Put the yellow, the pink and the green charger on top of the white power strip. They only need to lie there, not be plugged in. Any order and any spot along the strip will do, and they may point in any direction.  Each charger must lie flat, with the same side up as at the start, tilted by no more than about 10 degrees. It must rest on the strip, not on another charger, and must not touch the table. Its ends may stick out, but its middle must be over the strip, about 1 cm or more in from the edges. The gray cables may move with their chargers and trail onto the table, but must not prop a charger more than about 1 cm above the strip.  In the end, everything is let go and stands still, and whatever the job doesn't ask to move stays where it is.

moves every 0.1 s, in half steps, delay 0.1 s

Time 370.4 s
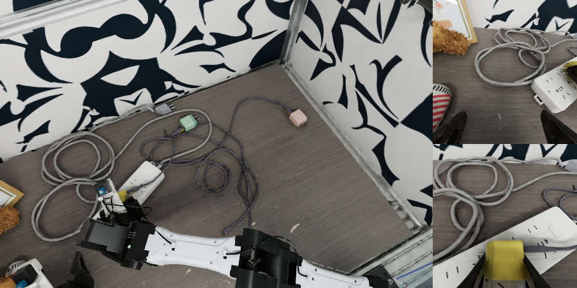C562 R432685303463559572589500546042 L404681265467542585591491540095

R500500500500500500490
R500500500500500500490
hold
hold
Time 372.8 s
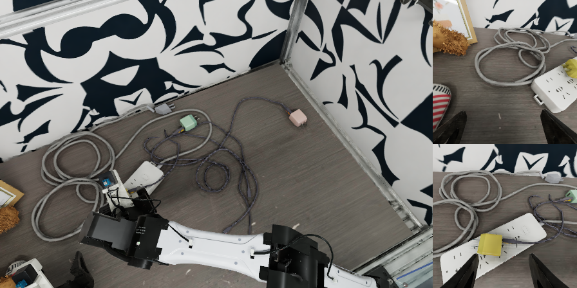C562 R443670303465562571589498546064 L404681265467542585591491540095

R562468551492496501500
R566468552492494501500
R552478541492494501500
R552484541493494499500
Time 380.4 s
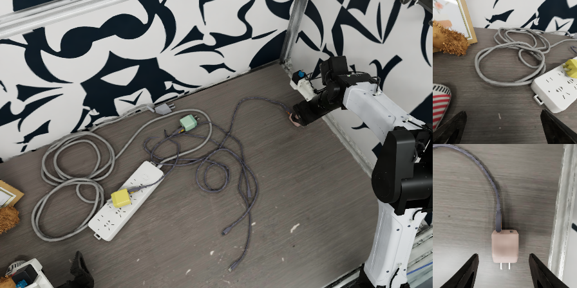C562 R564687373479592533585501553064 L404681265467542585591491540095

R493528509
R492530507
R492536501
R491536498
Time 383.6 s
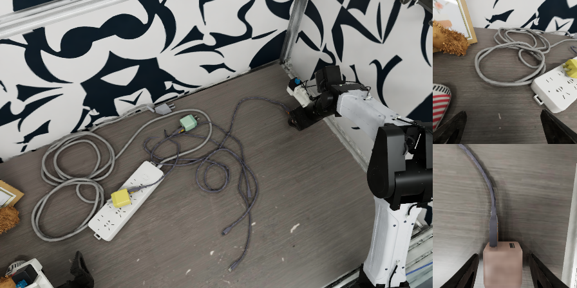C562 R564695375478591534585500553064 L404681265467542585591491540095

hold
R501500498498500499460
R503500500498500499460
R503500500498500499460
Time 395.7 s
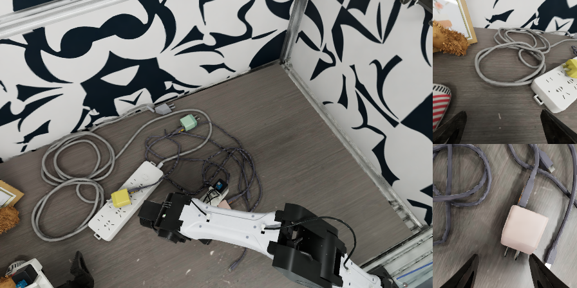C562 R491692293524592532578502438064 L404681265467542585591491540095

R511406476505486494500
R526436483509474489500
R535460492511462489500
R523460503516452492500
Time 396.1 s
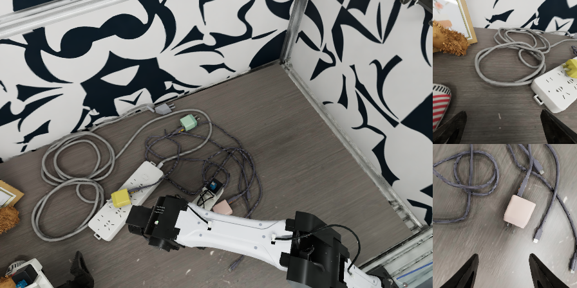C562 R490683289523591534582501443064 L404681265467542585591491540095

R507456511520448500500
R496454515523444506500
R492456517523444506500
R489458517525444507500
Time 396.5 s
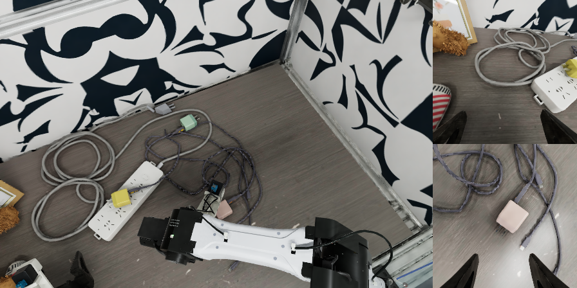C562 R494682287515589543595499468064 L404681265467542585591491540095

R486460517524444509500
R488460516524442509500
R485458516524442509500
R482456516525442510500
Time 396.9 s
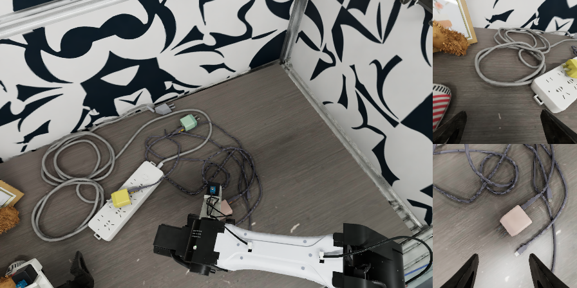C562 R495681287504587549600500491064 L404681265467542585591491540095

R479458517525444510500
R480458515525444510500
R478458516525444510500
R480458515524444511500
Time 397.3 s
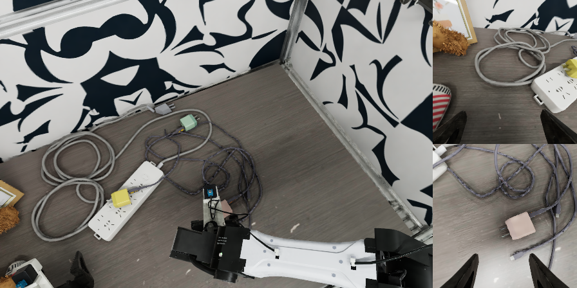C562 R496681287490584553598500519064 L404681265467542585591491540095

R479458517524444511500
R478460516521444512500
R476462517520446513500
R476462517519446515500
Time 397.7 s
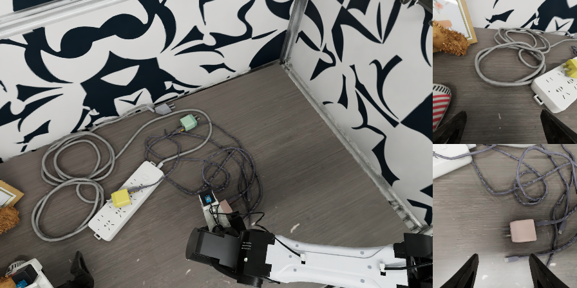C562 R497680287475581553589498545064 L404681265467542585591491540095

R479462514515444517500
R477460513512444520500
R475458513510442523500
R474460510509442525500
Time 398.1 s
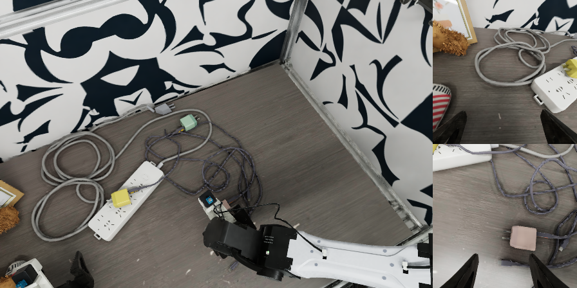C562 R499680288459579546573498568064 L404681265467542585591491540095

R474460507509440525500
R474460507509440525500
R475460506510438526500
R475460506509438527500
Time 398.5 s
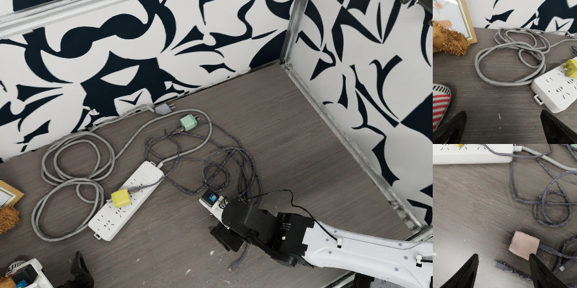C562 R499681290445577532554503584064 L404681265467542585591491540095

R478462506510438526500
R478460503510436526500
R480464502510436526500
R482472501509436525500
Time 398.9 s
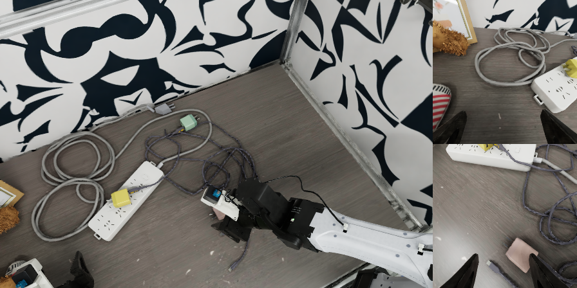C562 R499680292434573516530506595064 L404681265467542585591491540095

R482476504507436523500
R478470506509434525500
R479466507509434525500
R486470502509434525500
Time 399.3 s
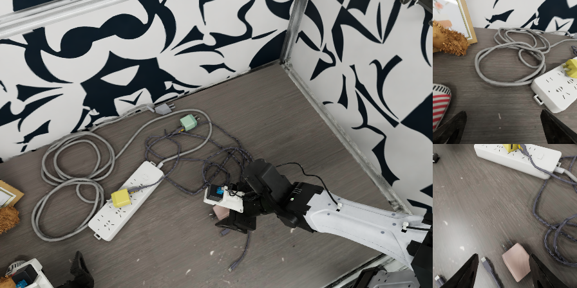C562 R498680294427569497502507600064 L404681265467542585591491540095

R491476498507436521500
R497480495505436519500
R499480494504438518500
R503482492502438520500
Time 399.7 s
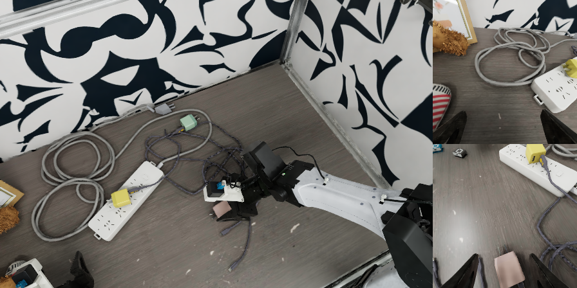C562 R497680297427565477474505596064 L404681265467542585591491540095

R507482488500454516500
R507482485497470513500
R506482482497484510500
R501480488497490510500
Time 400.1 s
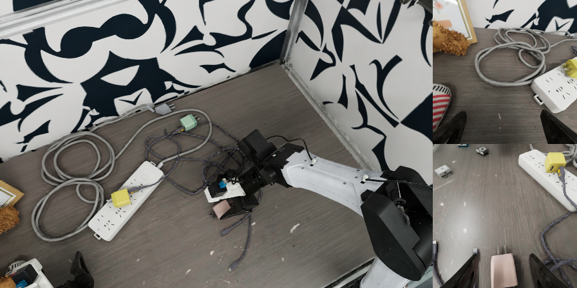C562 R498680296430562465457503590064 L404681265467542585591491540095

R498480496498494509500
R498482499497496508500
R497482500497498508500
R496482502497498508500
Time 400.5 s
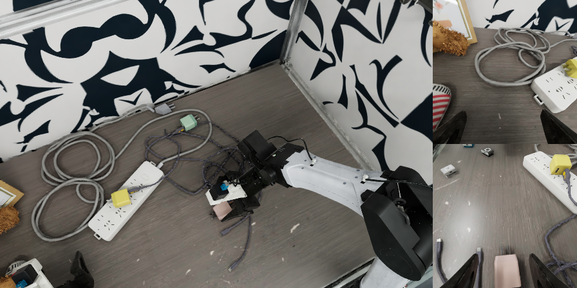C562 R498680295430562464456502590064 L404681265467542585591491540095

R496482502497498508500
R496482502497498508500
R496482502497500508500
R498482503498500506500
R496482505498500506500
R496482505498500506500
R498482503498500506500
R498482503498500506500
R496482505498500506500
R496482505498500506500
R498482503498500506500
R498482503498500506500
R498482503498500506500
R496482505498500506500
R498482503498500506500
R498482503498500506500
R496482505498500506500
R501500506498496506500
R507516508498492506500
R510534510498488506500
R509540507498486506500
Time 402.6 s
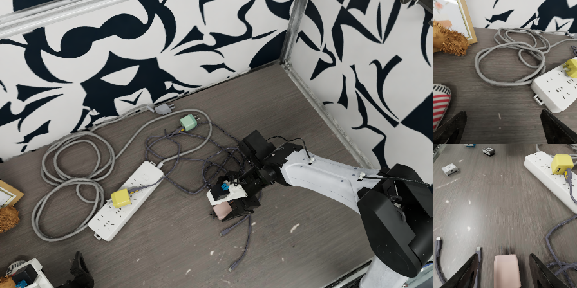C562 R499682296431561462454502589064 L404681265467542585591491540095

R508532503499486507500
R503514502499490507500
R500506503499494507500
R498504503499496507500
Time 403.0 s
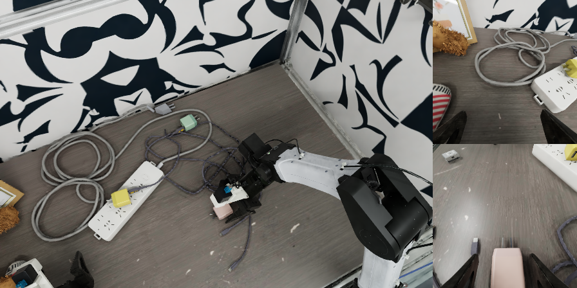C562 R500689296433561458449503586064 L404681265467542585591491540095

R498508503498498506500
R498512503498500506500
R496512505499500507500
R498512503499500507500
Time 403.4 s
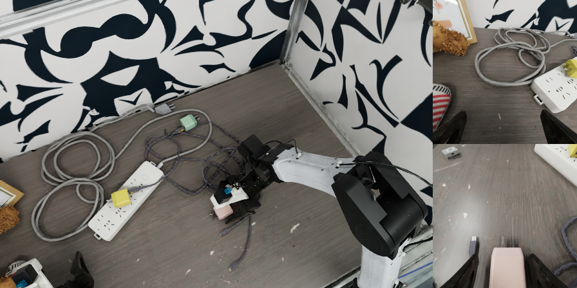C562 R500691296433561458448503585064 L404681265467542585591491540095

R500516500
R502512497
R502506497
hold
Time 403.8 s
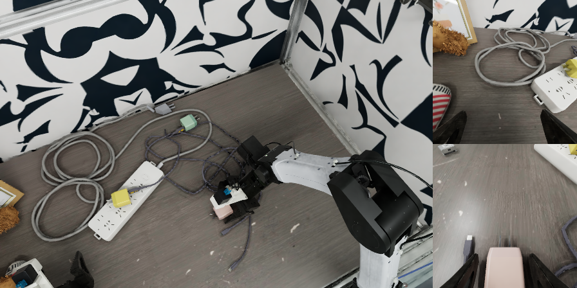C562 R500693297433561458448501585064 L404681265467542585591491540095

hold
hold
hold
hold
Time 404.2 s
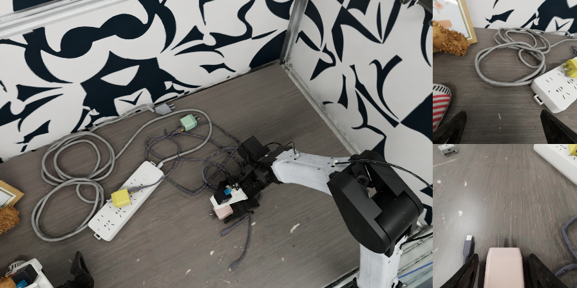C562 R500693297432560458448501586064 L404681265467542585591491540095

hold
hold
hold
hold
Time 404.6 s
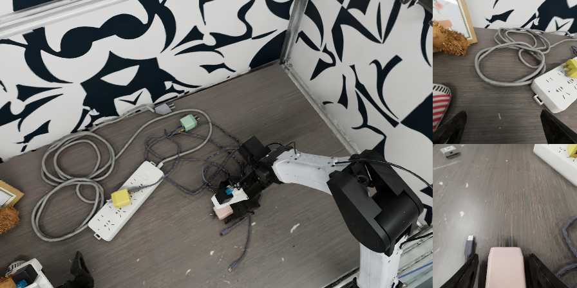C562 R500693296431559457448502585064 L404681265467542585591491540095

hold
R500502500500500500460
R500502500500500500460
R500502500500500500460
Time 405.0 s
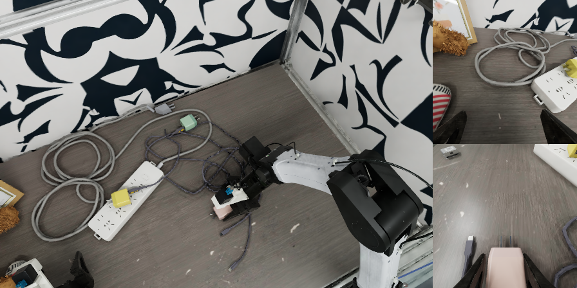C562 R500693296431559457448502585042 L404681265467542585591491540095

R500500500501500498464
R500502500501500498464
R500502500501500498464
hold
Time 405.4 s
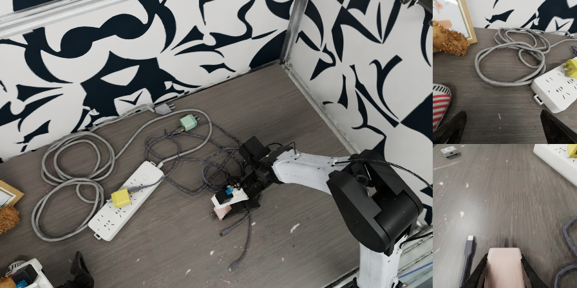C562 R500693296431559457448502585037 L404681265467542585591491540095

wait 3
R500480500500506500490
R499458502500512500490
R492422501500524503490
R482386504501536506490
R451386505504540508490
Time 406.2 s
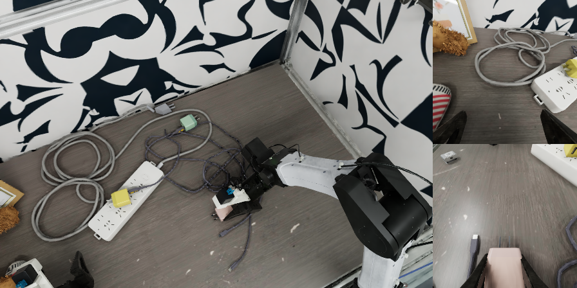C562 R501690295429558460454504589037 L404681265467542585591491540095

R422404502505542509490
R409434500502538507490
R405454502501540506490
R401454509503542510490
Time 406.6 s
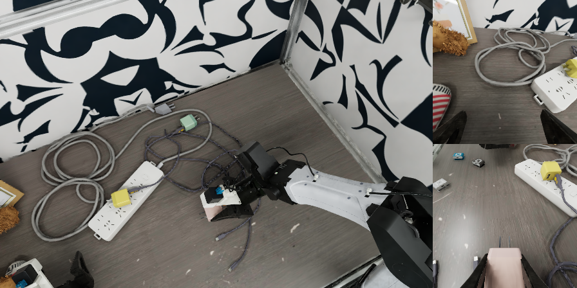C562 R492680292424558472468504595037 L404681265467542585591491540095

R396452510507542513490
R418454514507534513490
R416454516507534513490
R412458518507536513490
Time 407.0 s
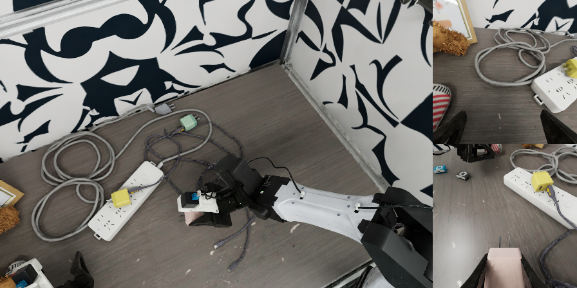C562 R479678290420558484484504599037 L404681265467542585591491540095

R395458511507538513490
R409454512508530516490
R407444518508532519490
R403440520510536520490
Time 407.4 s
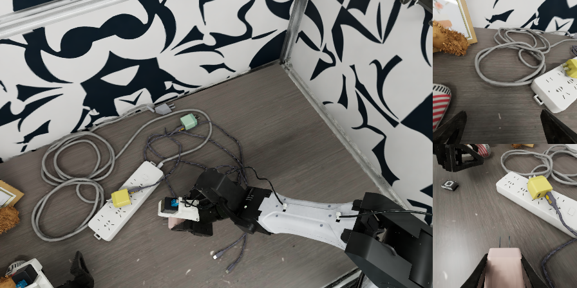C562 R470679287420559492494504600037 L404681265467542585591491540095

R388438516510538520490
R407440508510530520490
R410440511508532522490
R406440516507536521490
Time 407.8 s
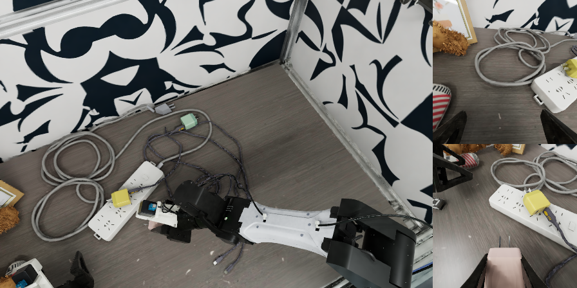C562 R458678286419558505507502600037 L404681265467542585591491540095

R389438512508538522490
R383438507507538523490
R389442509507540521490
R415450517504536518490
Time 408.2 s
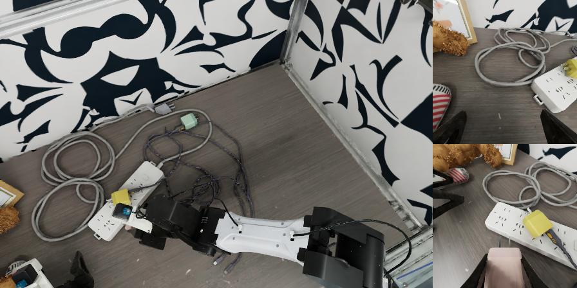C562 R441676284418555517520500598037 L404681265467542585591491540095

R419454525505530519490
R418458530507524523490
R414458529507520526490
R409460525509516530490
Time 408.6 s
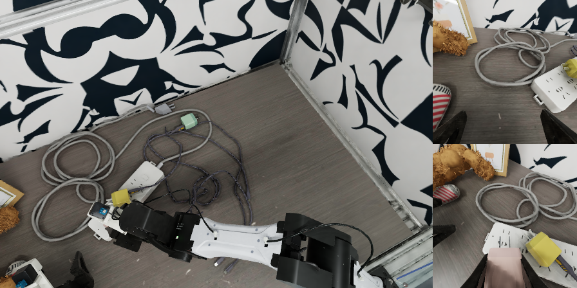C562 R430676287418551525529500596037 L404681265467542585591491540095

R405454524510514533490
R416444523510512533490
R417438524510510536490
R416434526512510537490
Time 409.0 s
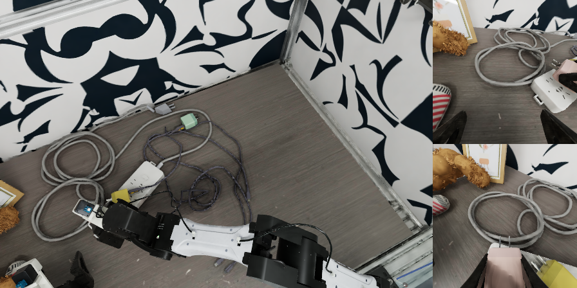C562 R419680290416546529532499595037 L404681265467542585591491540095

R408434527512510540490
R413440526512510537490
R427444522510508533490
R436442516509508530490
